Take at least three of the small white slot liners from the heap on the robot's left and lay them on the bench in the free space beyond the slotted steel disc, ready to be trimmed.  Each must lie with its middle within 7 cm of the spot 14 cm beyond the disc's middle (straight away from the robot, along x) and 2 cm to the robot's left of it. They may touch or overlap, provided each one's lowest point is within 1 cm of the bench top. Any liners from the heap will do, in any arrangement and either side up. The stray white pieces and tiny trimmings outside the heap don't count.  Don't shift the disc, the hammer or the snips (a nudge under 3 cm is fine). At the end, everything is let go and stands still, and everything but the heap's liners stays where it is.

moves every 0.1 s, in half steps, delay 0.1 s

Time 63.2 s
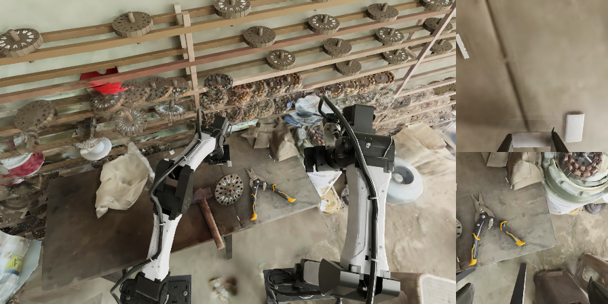C555 R561655346505587548600494501092 L487727391510597522599489504028

L506502498
L506502498
L506502498
L506502498
L506502498500502500514
L506500498500502500511
L506466505500500500506
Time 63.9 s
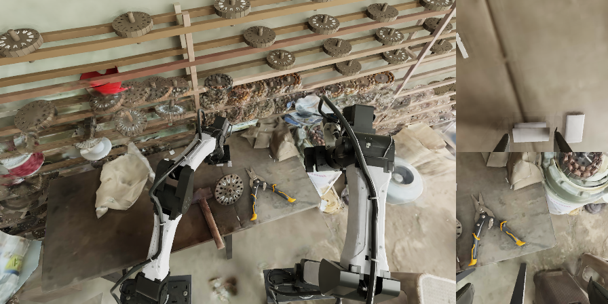C555 R561655346505587548600494501092 L487727391509597522599489504036

L507432508
L500402513506500498540
L494386514513500496540
L478386503515500495532
L463370497517500495514
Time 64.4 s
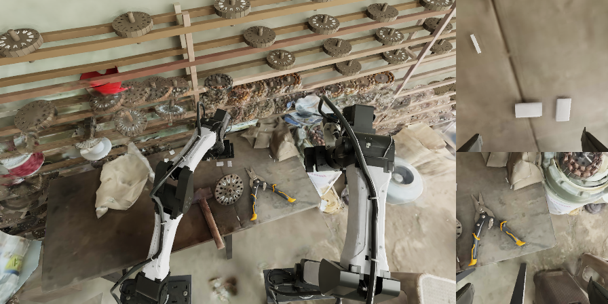C555 R561655346505587548600494501092 L487718389508598518599491505085

L462364499522502495507
L459372502522502495500
L466426498512502498500
L475474493503502501500
L482488491
